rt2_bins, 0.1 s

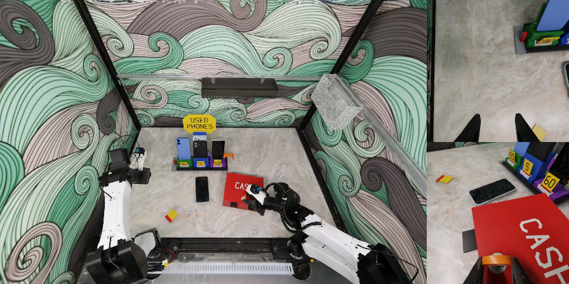R 193 -99 105, 39 79 -48, 90 -43 2, 30. L 264 364 193, 53 -3 -85, -5 -100 0, 40. Camera -120 60 894, 64 0 -77, 0 -100 1

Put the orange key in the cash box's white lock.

0 128 127 127 128 129 138 183 128 128 128 128 128 128 146
